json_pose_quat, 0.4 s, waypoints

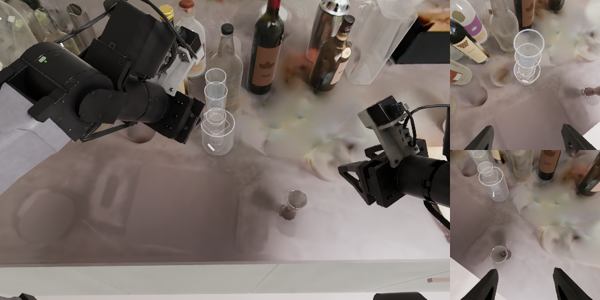R 244 -243 235, 60 35 -72, 51 -86 0, 61. L 329 58 271, 49 -34 -80, -57 -82 0, 74. Camera 3 3 702, 49 -4 -87, -3 -100 3
{"right": {"position": [0.244, -0.243, 0.235], "rotation": [0.097, -0.895, -0.243, -0.360], "gripper": 0.061}, "left": {"position": [0.329, 0.058, 0.271], "rotation": [0.094, 0.907, -0.281, 0.301], "gripper": 0.074}}

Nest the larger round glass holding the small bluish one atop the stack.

{"done": true}
